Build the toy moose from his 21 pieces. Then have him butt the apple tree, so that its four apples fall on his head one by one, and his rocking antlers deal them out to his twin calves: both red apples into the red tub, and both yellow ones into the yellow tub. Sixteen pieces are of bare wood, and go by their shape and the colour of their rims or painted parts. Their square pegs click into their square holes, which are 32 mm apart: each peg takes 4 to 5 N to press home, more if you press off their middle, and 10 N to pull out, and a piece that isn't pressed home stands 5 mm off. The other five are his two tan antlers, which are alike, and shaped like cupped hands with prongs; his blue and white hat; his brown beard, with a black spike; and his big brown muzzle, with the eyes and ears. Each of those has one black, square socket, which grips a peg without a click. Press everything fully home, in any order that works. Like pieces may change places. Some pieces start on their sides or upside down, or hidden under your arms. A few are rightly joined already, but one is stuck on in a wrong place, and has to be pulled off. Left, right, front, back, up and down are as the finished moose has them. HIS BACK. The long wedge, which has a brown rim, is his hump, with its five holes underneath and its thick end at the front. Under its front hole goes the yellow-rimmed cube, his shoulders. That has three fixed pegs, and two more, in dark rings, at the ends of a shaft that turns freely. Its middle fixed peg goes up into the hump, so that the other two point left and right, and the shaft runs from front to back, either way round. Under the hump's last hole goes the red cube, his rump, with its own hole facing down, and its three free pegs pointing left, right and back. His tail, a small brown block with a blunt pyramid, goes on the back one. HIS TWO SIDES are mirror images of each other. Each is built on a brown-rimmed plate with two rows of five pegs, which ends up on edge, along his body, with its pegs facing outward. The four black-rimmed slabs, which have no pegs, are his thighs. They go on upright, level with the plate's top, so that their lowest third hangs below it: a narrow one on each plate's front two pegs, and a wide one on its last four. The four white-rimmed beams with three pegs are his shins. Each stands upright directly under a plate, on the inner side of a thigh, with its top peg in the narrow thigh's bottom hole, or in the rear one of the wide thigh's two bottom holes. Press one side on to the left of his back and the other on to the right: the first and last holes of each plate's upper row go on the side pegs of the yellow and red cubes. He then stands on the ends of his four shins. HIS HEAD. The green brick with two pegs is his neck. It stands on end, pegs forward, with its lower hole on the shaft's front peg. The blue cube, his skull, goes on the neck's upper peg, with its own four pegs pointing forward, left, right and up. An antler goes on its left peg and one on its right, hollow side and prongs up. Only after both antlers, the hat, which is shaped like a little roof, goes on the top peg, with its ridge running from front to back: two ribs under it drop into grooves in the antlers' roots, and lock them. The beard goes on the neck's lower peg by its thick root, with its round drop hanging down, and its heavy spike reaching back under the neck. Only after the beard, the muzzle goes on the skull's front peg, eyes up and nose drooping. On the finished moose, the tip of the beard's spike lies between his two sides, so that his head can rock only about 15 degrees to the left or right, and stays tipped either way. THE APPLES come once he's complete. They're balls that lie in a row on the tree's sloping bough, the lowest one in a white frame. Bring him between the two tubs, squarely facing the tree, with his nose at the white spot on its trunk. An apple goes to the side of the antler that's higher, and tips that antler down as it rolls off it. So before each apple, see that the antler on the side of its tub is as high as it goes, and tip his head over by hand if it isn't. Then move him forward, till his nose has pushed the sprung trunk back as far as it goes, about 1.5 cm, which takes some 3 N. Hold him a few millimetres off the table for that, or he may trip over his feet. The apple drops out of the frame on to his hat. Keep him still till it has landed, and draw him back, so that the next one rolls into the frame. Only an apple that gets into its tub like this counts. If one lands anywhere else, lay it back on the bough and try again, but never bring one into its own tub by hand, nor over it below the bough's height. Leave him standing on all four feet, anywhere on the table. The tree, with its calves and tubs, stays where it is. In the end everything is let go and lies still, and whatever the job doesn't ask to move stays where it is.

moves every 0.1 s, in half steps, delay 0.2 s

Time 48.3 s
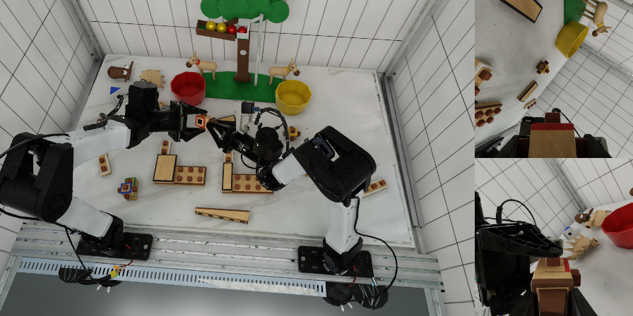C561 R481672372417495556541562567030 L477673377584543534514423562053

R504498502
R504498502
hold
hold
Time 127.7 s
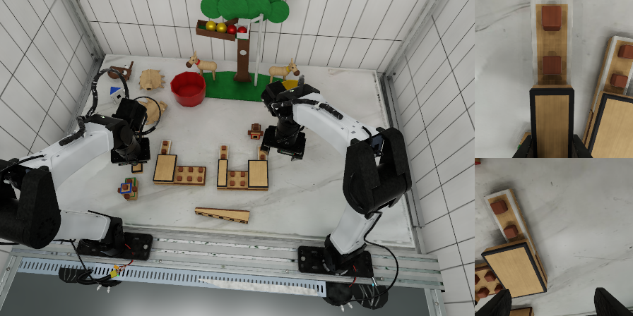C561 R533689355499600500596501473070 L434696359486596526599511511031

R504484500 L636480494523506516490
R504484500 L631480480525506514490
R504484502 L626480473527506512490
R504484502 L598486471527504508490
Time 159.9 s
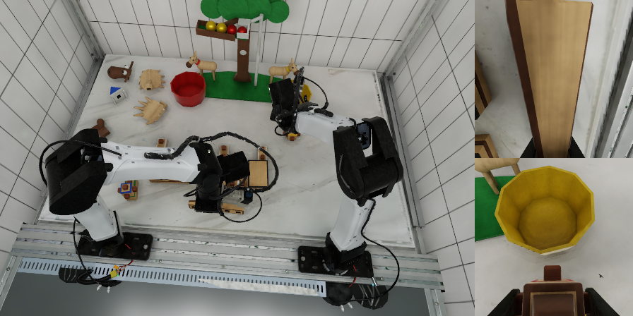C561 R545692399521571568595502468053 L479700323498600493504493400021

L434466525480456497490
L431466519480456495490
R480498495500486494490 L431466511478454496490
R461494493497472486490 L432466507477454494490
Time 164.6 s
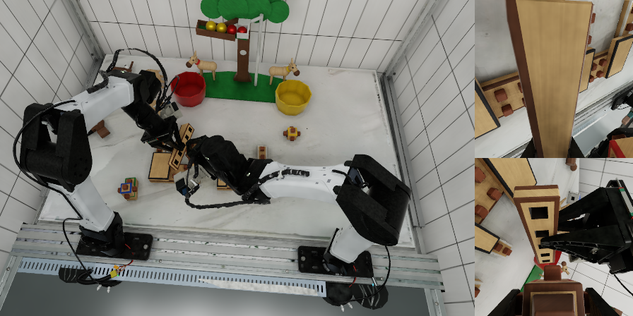C561 R470673353440548564455414523053 L459685358551583477585447496021

R496504494 L509490507
R498502496 L506492504
L506496502
L506496502
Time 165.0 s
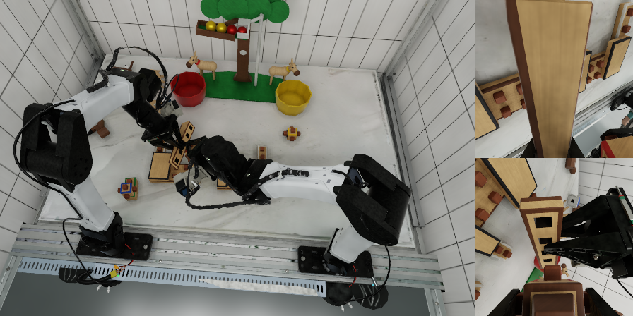C561 R470673352439548563455414522053 L460684359552583478584446496021

L506496502
L504496502
L504496502
L504496502
L504496502
L504496502
L504496502
L504496502
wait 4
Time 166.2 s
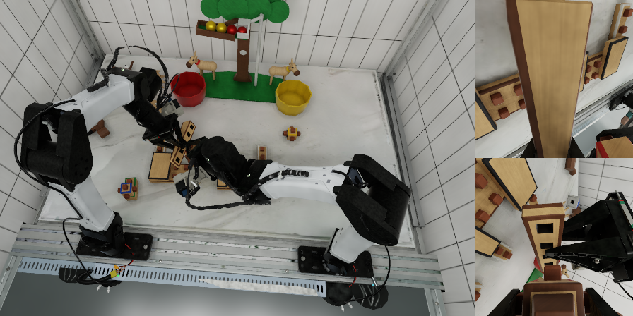C561 R470673352439548562455414522053 L461684359552582478584445495021

hold
L504500506496496494490
L511498511491490491490
L511498511491490493490
L513496511496494494490
L513492511
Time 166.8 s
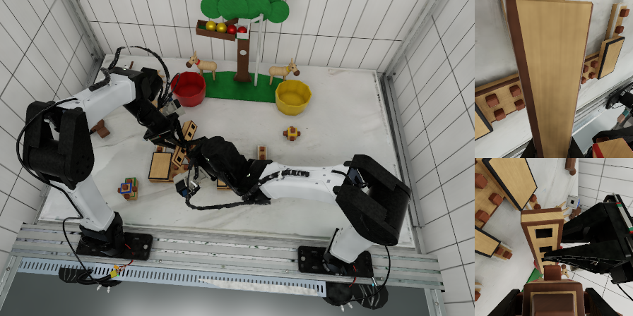C561 R470673352439548562455414522053 L462684360555580476582443498021

L513492513502498498490
L509494509
L511496509502500500490
L511496511
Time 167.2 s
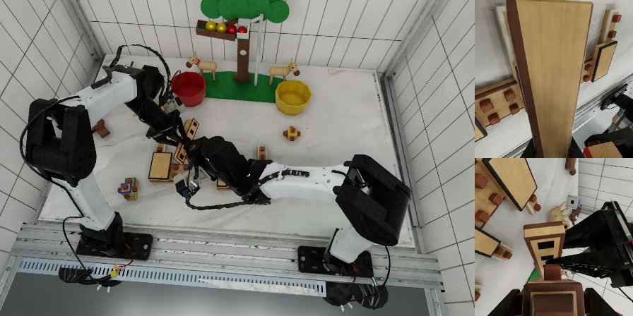C561 R470673352439548562455414522053 L464683362556579477581442497021

L509496509
L504498506
hold
hold
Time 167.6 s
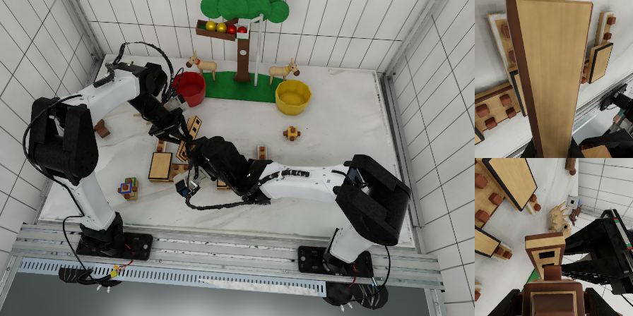C561 R470673352439548562455414522053 L465682363556579477581441496021

hold
hold
hold
hold
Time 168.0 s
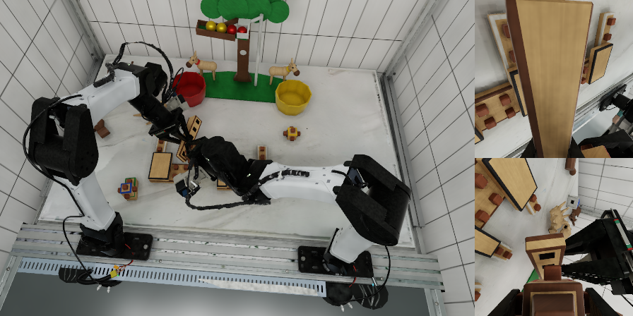C561 R470673352439548562455414522053 L465682363556579477581442497021

hold
hold
hold
hold
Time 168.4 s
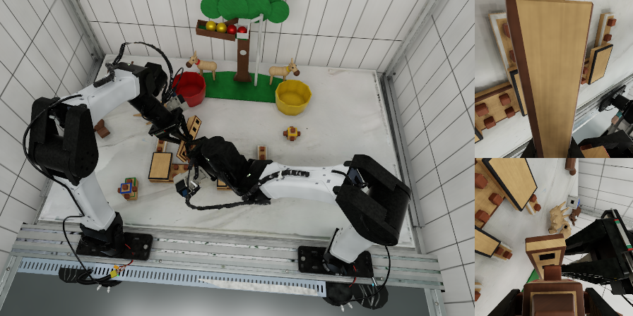C561 R470673352439548562455414522053 L465682363556579477581442497021

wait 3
L502500500502502498490
L504500500
L508498501
L510496501502504498490
L512494501504504498490
L512492501504504496490
R498502500 L512492501504504496490
R498502498 L512490503504504496490
L510490503504504496490
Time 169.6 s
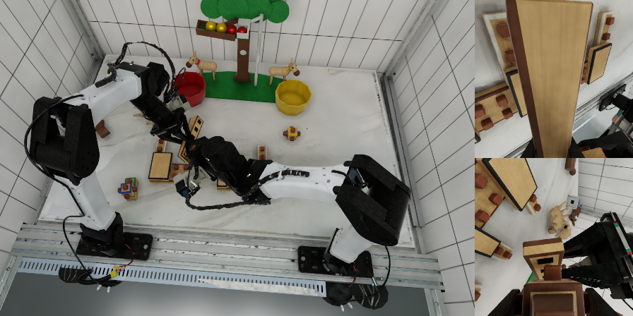C561 R470673352439548562455414522053 L467682363556579477581441496021

L508494503
L504494500
R500502502 L502492496
R502506502 L500488494504500498490
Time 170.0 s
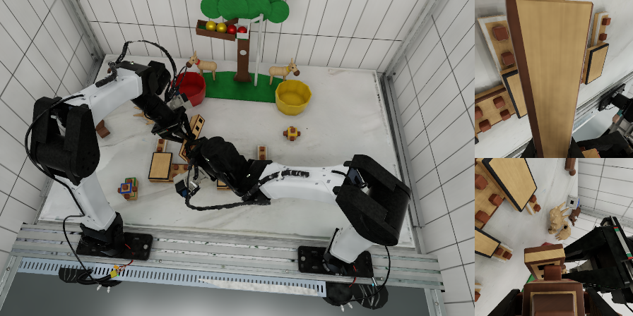C561 R469673352438548562455414522053 L467681363557579477581441495021

R504508502498502498490 L497486490
R506512504 L495484488
R508514503498502494490 L495480484
R512522505495504492490 L495480482502500496490
R516528505495504488490 L496478478
R512522505495504490490 L497482482
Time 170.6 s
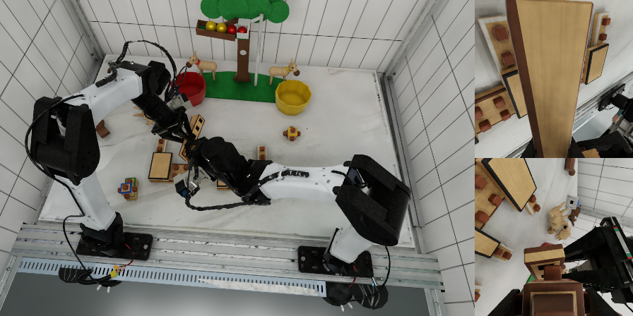C561 R469673352438548563455413522053 L467681363556579477581441495021

R508516503496502494490 L499484484
R506512502498502496490 L499486488
R502506502498500498490 L499488490502500496490
R500500502 L499490492
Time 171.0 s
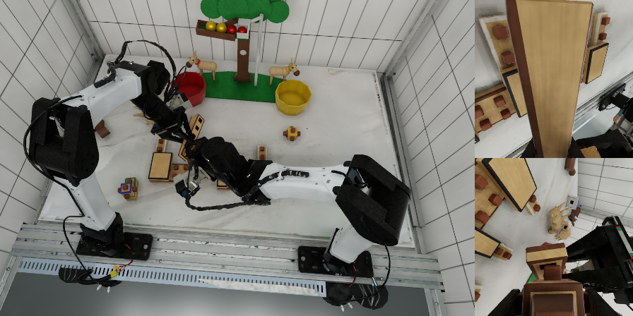C561 R470673352438548562455414522053 L467681363556580478581441494021

L499490492
L499490492
L499490492
L501490492
L501490492
L499490492
L499490492
L501490492
L501490492
L501490492
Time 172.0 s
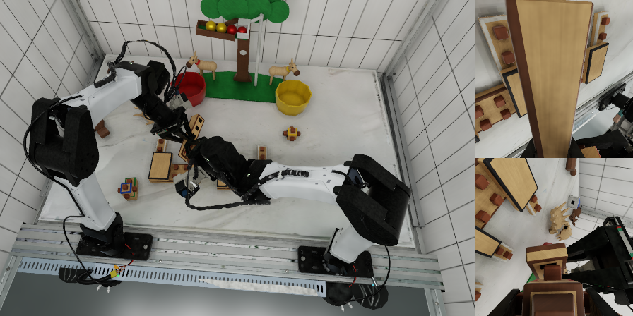C561 R470673352439549562454414522053 L467681363556580478581441494021

L499490492
L499490492
L499490492
L500490494
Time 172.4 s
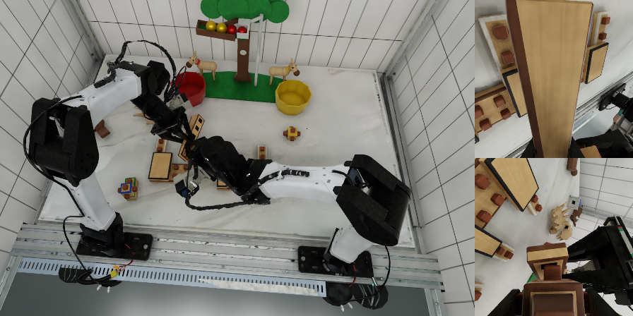C561 R470673352439549562454414523053 L467681363557579478581441494021

L502490494
R506512502500502498490 L497488486500500496490
R512524503498504494490 L493486480496498494490
R520536505497506488490 L492482475493498492490
R526548504495506484490 L496480474491498493490
R518540501495504488490 L505484480496500494490
R512532497497502490490 L513482485498504494490
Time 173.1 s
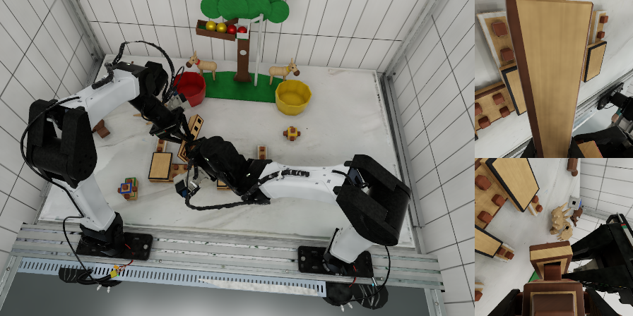C561 R470673351439549562454414523053 L466680362558578478580440495021

R510532497495500490490 L509484479492500503490
R510534495495500490490 L504486476487496513490
R510534495495500490490 L500486476483490519490
R510532497497502490490 L496488476480486524490
R510532497497502490490 L494490476478482526490
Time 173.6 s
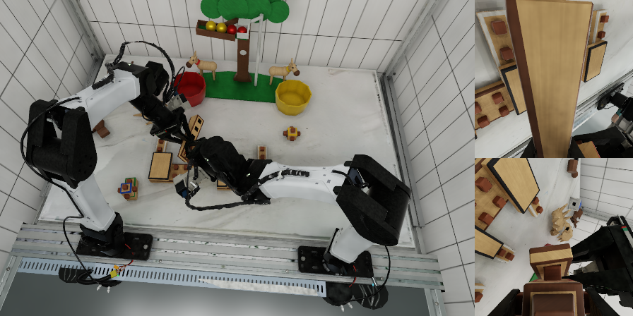C561 R469673351439550561454414523053 L467680362555581478582443496021

R512532497497502490490 L494490476476480526490
R510528499497502492490 L501490484479480520490
R506524498498500494490 L510490493483480513490
R493524482496492496490 L528482500486482501490
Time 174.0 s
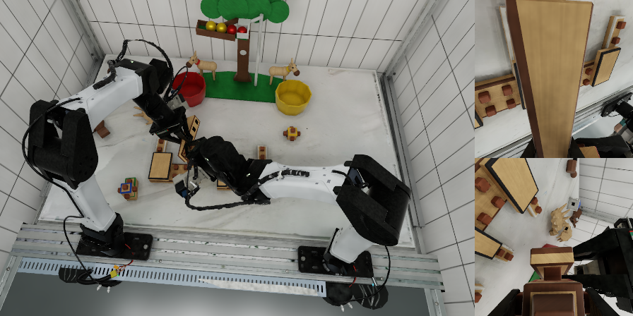C561 R469673351438549561454414523053 L465680362546586479588454506021

R478524468492484499490 L545474507489484489490
R468534452488476499490 L561460506492488477490
R459546435484468497490 L579444506495492464490
R457550427482466499490 L583438504497494456490
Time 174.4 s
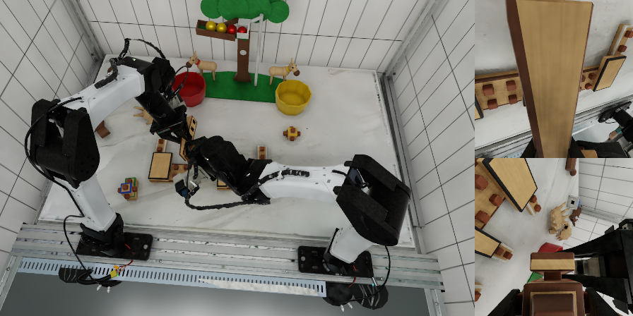C561 R469673352439549562455414523053 L465680362544587478590457512021

R454556421480464499490 L587432504496494448490
R450558417480464497490 L589430506496494450490
R447560412480462495490 L591428505494492452490
R445560412479460493490 L597426507499496454490
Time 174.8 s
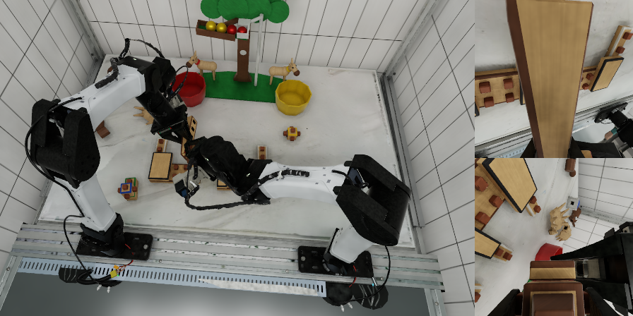C561 R469673351438549562455414523053 L466680362545587478589457515021

R445560410477456492490 L601424507501500454490
R447560412475456494490 L599424507502504452490
R452560413476456496490 L595428507504506448490
R449566409476454496490 L597428505502502448490
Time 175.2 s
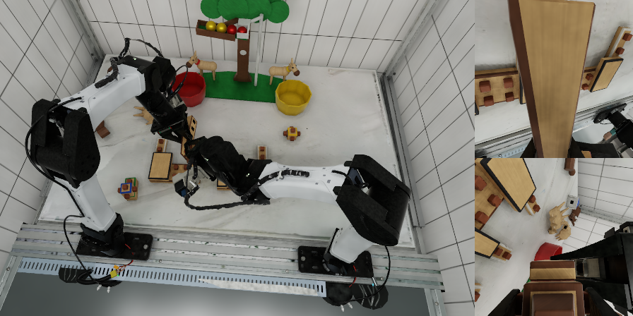C561 R469672352439548563455414523053 L466679362545587479589458515021

R447568406476456496490 L598428503500500446490
R463550435484468497490 L570452503499500462490
R477534462490480497490 L542478501499500480490
R499514492498496498490 L508502495498502498490
R520494523506510500490 L473526492495504516490
R513500511502504500490 L485518493497504510490
R504506498500498500490 L498510496498502502490
R502506496 L498510496
R504506496 L498510496
R504506498 L496510496
R504506498 L498510496
R504506498 L498510496
R504506498 L498510496
R504506498 L498510496
R504506498 L498510496
R504506498 L498510496
R504504498 L498508498
R504502500 L498506500
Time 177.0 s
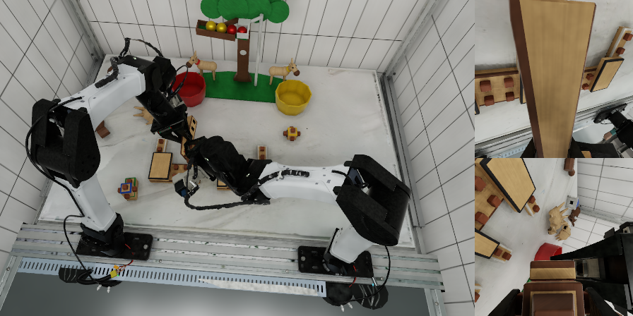C561 R469673351438548562455413523053 L466680362545587478589458515021

L496504500
L496504500
L496504500
L496504500
L496504500
L496504500
L496502500
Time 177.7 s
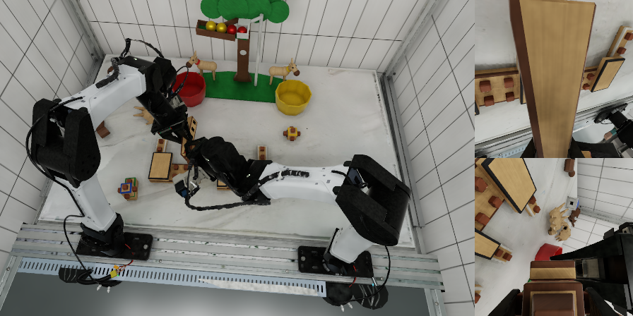C561 R469673351438548562455413522053 L466680362545587478589458516021

L496502500
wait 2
R502498500500500498523
R502498500500500498523
R500500500500500498520
hold
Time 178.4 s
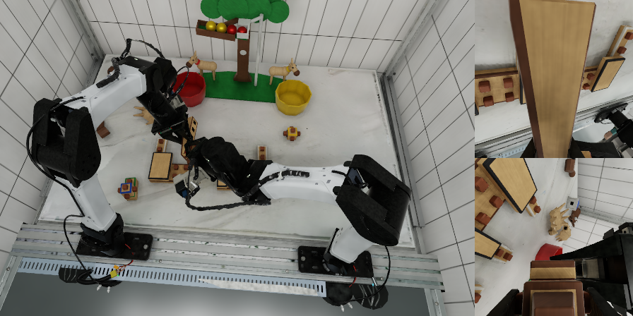C561 R470673351438548562455414522074 L466680362544587477590458514021

R498504498
R498504498
R498504498
R498504498
